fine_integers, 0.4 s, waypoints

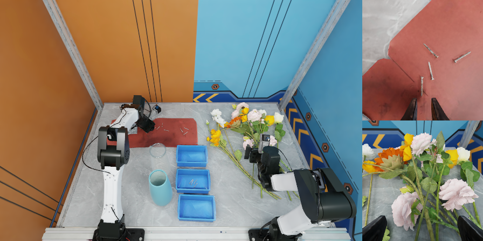R 380 -314 84, 90 -14 -41, -13 -99 6, 94. L 536 229 34, 30 -27 -91, -70 -72 -2, 19. Camera -121 55 900, 63 1 -77, 0 -100 -1
37965,-31364,8354,25452,-1132,16310,9400,53591,22918,3439,27272,-11158,5866,1939

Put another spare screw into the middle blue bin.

37975,-31362,8369,25448,-1132,16317,9400,54548,22541,3886,26926,-11296,6398,2032
